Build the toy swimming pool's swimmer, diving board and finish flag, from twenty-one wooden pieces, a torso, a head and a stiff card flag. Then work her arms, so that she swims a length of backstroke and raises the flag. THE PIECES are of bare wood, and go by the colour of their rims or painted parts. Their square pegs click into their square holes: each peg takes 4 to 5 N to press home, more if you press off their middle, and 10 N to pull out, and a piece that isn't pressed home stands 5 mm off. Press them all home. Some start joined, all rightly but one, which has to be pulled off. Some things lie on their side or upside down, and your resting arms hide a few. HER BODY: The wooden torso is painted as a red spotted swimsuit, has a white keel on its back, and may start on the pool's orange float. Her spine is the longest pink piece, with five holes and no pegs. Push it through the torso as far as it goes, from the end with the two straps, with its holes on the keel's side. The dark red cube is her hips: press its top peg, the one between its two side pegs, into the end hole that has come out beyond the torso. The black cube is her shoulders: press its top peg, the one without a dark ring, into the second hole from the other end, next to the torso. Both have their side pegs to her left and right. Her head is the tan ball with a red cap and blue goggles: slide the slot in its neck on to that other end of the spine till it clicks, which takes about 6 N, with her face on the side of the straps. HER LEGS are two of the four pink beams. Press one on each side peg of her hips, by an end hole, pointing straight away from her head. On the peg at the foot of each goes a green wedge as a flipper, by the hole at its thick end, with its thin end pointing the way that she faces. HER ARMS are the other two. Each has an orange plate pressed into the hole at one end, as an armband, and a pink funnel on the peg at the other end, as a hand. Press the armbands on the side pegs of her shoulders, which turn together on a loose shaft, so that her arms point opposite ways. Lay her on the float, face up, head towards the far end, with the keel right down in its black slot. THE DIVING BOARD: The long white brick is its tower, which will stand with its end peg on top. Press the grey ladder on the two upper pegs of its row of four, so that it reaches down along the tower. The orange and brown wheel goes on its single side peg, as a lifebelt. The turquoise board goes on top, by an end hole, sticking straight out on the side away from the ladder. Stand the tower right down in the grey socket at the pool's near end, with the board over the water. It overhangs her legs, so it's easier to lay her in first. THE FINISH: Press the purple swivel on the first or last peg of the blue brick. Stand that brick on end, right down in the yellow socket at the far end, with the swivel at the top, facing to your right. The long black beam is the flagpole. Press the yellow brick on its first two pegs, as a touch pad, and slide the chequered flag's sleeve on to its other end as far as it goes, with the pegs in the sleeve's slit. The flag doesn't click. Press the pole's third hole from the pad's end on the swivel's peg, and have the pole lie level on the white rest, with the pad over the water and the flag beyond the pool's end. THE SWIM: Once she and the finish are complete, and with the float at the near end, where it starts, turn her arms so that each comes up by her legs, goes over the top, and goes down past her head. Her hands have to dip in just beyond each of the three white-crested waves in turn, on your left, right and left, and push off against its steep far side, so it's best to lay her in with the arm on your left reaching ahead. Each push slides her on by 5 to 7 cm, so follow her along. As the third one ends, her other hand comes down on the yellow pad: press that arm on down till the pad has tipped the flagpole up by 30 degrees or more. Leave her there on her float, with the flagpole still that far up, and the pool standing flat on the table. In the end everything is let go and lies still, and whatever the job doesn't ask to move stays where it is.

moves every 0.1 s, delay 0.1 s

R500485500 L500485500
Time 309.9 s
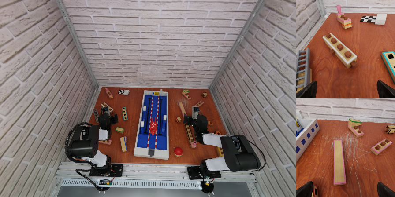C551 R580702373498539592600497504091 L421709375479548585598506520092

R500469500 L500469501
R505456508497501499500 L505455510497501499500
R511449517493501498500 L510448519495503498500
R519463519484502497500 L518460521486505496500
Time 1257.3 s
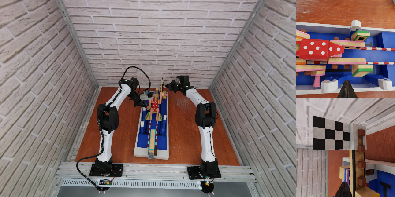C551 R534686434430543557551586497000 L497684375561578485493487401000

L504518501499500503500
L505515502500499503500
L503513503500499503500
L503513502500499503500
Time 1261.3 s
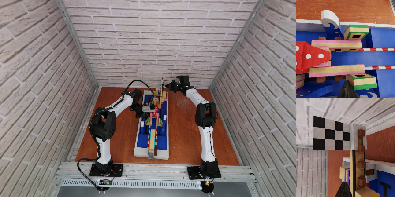C551 R534686434430543557551586497000 L500695357559579482489486402000

L499496492
L499496495
L499496497
L497494498
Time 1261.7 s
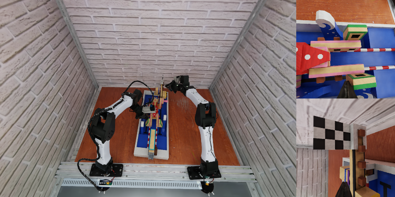C551 R534686434430543557551586497000 L500694356559579482488486402000

L495491499
L494489500
L492487501
L492485503
L491484504
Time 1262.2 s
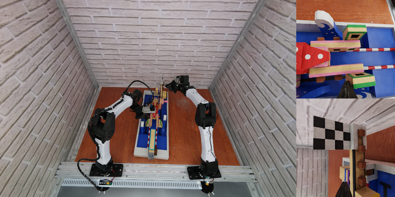C551 R534686434430543557551586497000 L499693355558579481488485402000

L492486504
L492487505
L492488505
L492487506
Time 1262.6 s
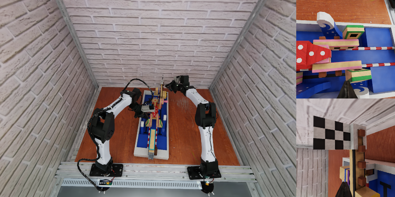C551 R534686434430543557551586497000 L498691356558579481488485402000

L492488506
L492488506
L492489506
L491490506
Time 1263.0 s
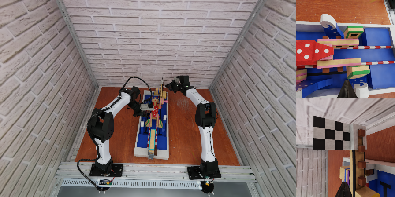C551 R534686434430543557551586497000 L496688357559579482488486402000

L491491506
L491492505
L493494505
L495498503
